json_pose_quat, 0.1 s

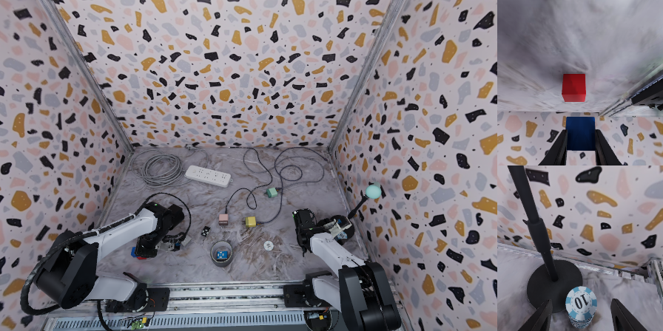R 190 -435 106, 25 -91 -34, -96 -27 1, 60. L 147 316 80, -7 57 -82, -99 -10 1, 28. Camera -135 -52 887, 65 -4 -76, -3 -100 3
{"right": {"position": [0.190, -0.435, 0.106], "rotation": [0.350, 0.655, -0.492, 0.454], "gripper": 0.060}, "left": {"position": [0.147, 0.316, 0.080], "rotation": [0.198, -0.706, 0.641, 0.229], "gripper": 0.028}}

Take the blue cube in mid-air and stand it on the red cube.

{"left": {"position": [0.154, 0.318, 0.070], "rotation": [0.201, -0.699, 0.650, 0.222], "gripper": 0.024}}
